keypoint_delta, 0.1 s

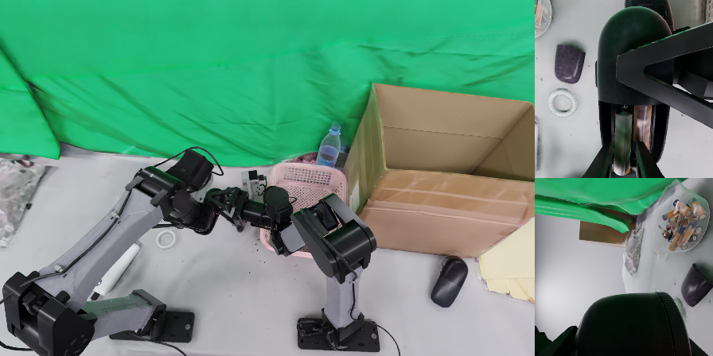R -122 740 407, -95 5 30, 9 99 11, 77. L -151 708 337, 10 97 21, 97 -5 -24, 22. Camera 877, 2 84 55, 100 -2 0

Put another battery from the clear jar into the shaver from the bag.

R500500500504540505496460495 L499500500480501505524499495
